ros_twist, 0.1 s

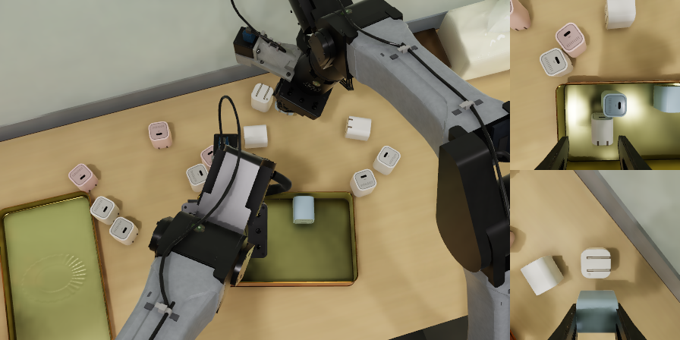R 464 -114 55, 19 26 -95, 77 -64 -2, 34. L 299 23 83, 35 -12 -93, -29 -96 2, 47. Camera 111 41 838, 31 -9 -95, -28 -96 0

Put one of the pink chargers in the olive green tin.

right_twist: {linear: {x: -0.108, y: 0.075, z: 0.016}, angular: {x: -0.01, y: 0.04, z: 0.19}}
right_gripper: {position: 0.024}
left_twist: {linear: {x: 0.178, y: 0.202, z: 0.042}, angular: {x: -0.10, y: -0.25, z: -0.84}}
left_gripper: {position: 0.048}
